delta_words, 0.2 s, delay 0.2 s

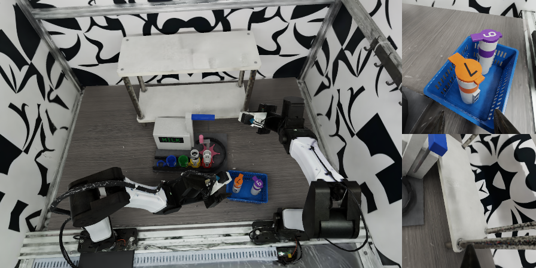R 159 711 528, -64 41 65, 20 -73 66, 0. L 71 854 297, 83 47 32, 35 1 -94, 55. Camera 933, -2 85 53, 100 2 0

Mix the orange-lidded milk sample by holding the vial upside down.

R right 0 tipaway 0 L right 3 up 10 away 1 tipright 2 open 1
